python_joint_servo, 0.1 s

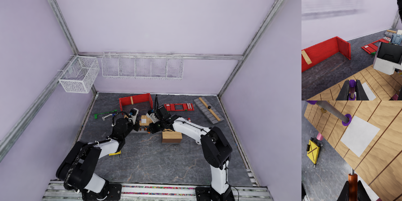R joints 39 118 85 -25 -28 14, 344 69 79, 8 66 -75, 55 -66 -52, 13. L joints -19 91 32 45 10 3, 402 132 151, 85 -47 -23, -49 -87 0, 10. Camera -51 50 859, 64 1 -77, 3 -100 1
right.servo_j([0.675, 2.059, 1.480, -0.433, -0.486, 0.250])
right.gripper.move(0.013)
left.servo_j([-0.334, 1.584, 0.561, 0.788, 0.168, 0.053])
left.gripper.move(0.010)

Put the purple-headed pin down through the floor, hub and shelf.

right.gripper.move(0.000)
left.servo_j([-0.334, 1.598, 0.559, 0.800, 0.161, 0.050])
left.gripper.move(0.000)
